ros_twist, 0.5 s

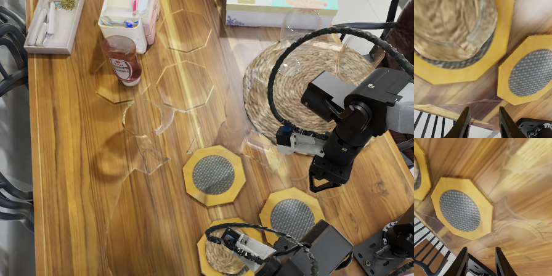R 181 -214 75, -20 30 -93, 46 -81 -36, 33. L 91 -58 56, 10 -21 -97, 44 -87 23, 34. Camera 138 71 714, 34 -20 -92, -51 -86 0

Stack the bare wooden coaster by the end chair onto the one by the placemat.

right_twist: {linear: {x: 0.000, y: 0.000, z: 0.000}, angular: {x: 0.00, y: 0.00, z: 0.00}}
right_gripper: {position: 0.032}
left_twist: {linear: {x: 0.000, y: 0.000, z: -0.002}, angular: {x: 0.01, y: -0.01, z: 0.01}}
left_gripper: {position: 0.033}
